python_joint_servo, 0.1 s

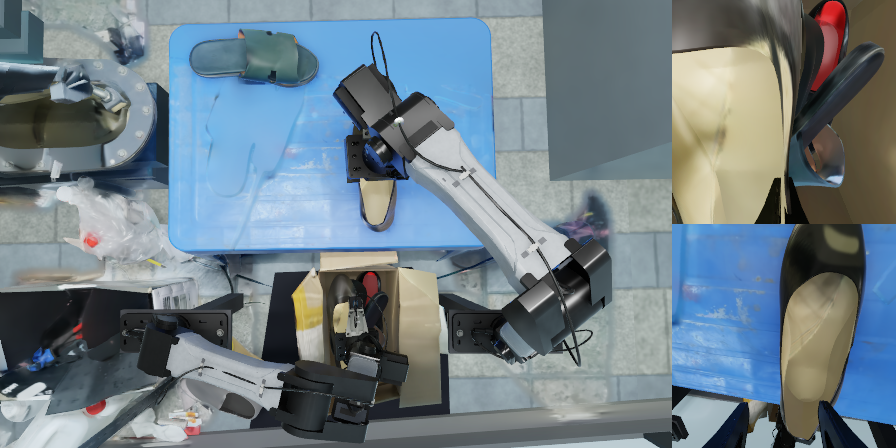R joints 38 112 95 -68 -8 34, 292 -49 110, -3 16 -99, 7 -98 -16, 51. L joints -103 164 81 -10 -6 -106, -61 -38 -285, 11 2 -99, 6 -100 -2, 4. Camera 157 -5 858, 5 1 -100, 0 -100 -1
right.servo_j([0.665, 1.962, 1.659, -1.192, -0.143, 0.598])
right.gripper.move(0.051)
left.servo_j([-1.796, 2.864, 1.421, -0.173, -0.097, -1.851])
left.gripper.move(0.004)

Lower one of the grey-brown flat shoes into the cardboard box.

right.servo_j([0.667, 1.963, 1.646, -1.186, -0.143, 0.596])
right.gripper.move(0.050)
left.servo_j([-1.796, 2.864, 1.420, -0.173, -0.097, -1.853])
left.gripper.move(0.000)
